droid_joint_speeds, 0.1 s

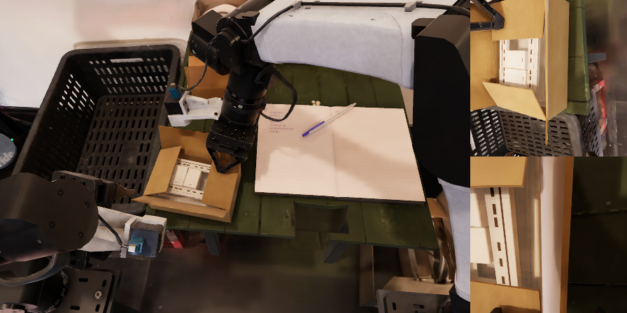R joints 49 123 100 -65 -19 -31, 235 46 60, -23 24 -94, 96 -13 -26, 59. L joints -83 38 37 -65 -28 24, 96 171 132, 50 -31 -81, -82 11 -56, 47. Camera -65 -11 550, 52 7 -85, 8 -100 -4

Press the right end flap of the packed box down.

[-0.01, -0.04, 0.37, -0.42, 0.00, -0.01, 0.36, 0.00, 0.00, 0.00, 0.00, 0.00, 0.00, 0.50]
